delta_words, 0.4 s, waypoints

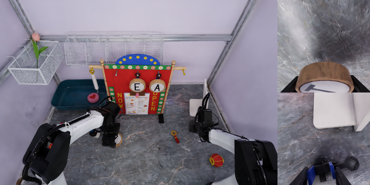R 350 775 434, 14 78 61, 97 1 -23, 40. L -117 766 338, 17 98 -2, 11 0 99, 78. Camera 817, 1 75 67, 100 -2 0

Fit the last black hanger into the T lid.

R up 28 away 4 tipaway 1 close 16 L right 0 close 13
